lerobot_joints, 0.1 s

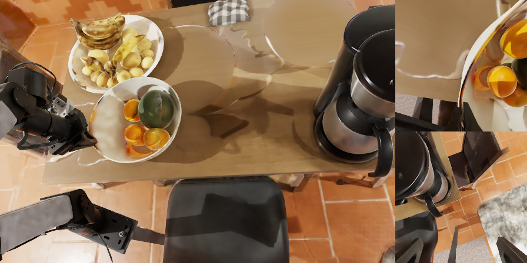R joints -12 77 100 -83 -5 -12, 282 -354 324, 49 0 -87, 2 -100 1, 92. L joints 30 67 45 -63 15 -18, 178 369 97, 19 -18 -97, 71 -65 26, 4. Camera 45 -75 689, 35 29 -89, 33 -93 -17
{"right_j1.pos": -12.2, "right_j2.pos": 77.0, "right_j3.pos": 99.8, "right_j4.pos": -83.3, "right_j5.pos": -5.3, "right_j6.pos": -12.1, "right_grip.pos": 100, "left_j1.pos": 30.3, "left_j2.pos": 66.8, "left_j3.pos": 44.6, "left_j4.pos": -62.9, "left_j5.pos": 15.1, "left_j6.pos": -17.8, "left_grip.pos": 4}

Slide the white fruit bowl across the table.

{"right_j1.pos": -12.2, "right_j2.pos": 77.0, "right_j3.pos": 99.8, "right_j4.pos": -83.3, "right_j5.pos": -5.3, "right_j6.pos": -12.1, "right_grip.pos": 100, "left_j1.pos": 33.1, "left_j2.pos": 66.8, "left_j3.pos": 44.6, "left_j4.pos": -64.2, "left_j5.pos": 13.1, "left_j6.pos": -14.7, "left_grip.pos": 2}
